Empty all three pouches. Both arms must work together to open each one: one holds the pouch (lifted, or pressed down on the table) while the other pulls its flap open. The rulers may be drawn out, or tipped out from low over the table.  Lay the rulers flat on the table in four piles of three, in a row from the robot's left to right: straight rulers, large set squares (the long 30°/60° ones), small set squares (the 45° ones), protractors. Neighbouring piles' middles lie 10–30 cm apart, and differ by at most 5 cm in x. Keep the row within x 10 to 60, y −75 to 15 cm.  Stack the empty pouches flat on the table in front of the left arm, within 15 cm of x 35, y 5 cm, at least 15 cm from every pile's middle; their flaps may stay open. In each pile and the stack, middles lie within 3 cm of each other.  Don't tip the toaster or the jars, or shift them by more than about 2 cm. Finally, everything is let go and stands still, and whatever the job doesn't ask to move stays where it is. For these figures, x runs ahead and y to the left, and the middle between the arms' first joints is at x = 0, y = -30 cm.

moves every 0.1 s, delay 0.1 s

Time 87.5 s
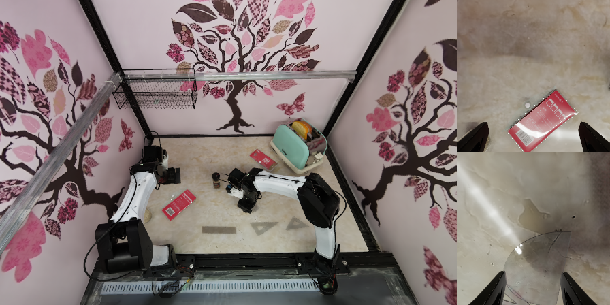C550 R517714344501600502554498584055 L428684366495588546600501508092

R500502500499572500500
R500502500499574500500
R501502500499575500500
R501502501499576500500
R512502499500558499500
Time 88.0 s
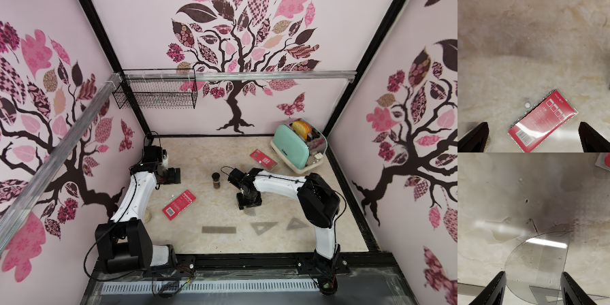C550 R519714344501600499600499510055 L428684366495588546600501508092

R523501498500540499500
R537500496500527499500
R542493498502520500500
R541489499504516501500
R540491499504514501500
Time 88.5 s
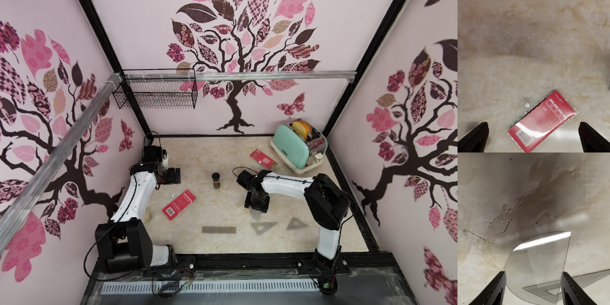C550 R531716340502600495594496465055 L428684366495588546600501508092

R542494497503513501500
R543496497503512500500
R543495497503513500500
R543495497503515500500
R538496498503514500500
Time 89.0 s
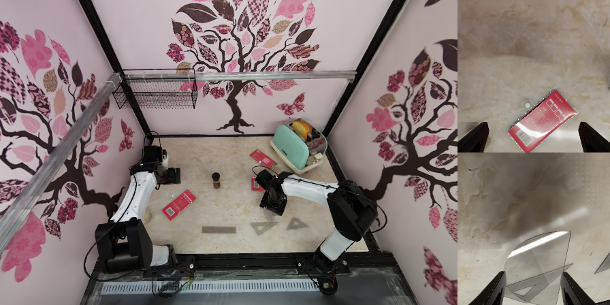C550 R548714337501600496587498450055 L428684366495588546600501508092

R539496496502516499500
R541497495502517499500
R537497495501516499500
R540497494501517499500
R541497493501518498500
